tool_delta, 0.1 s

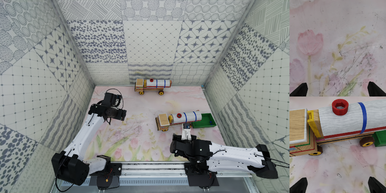R 237 737 277, 3 65 76, 100 0 -4, 87. L -174 690 408, 14 88 46, 96 -1 -27, 86. Camera 894, 0 78 63, 100 0 0

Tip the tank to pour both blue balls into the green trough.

done
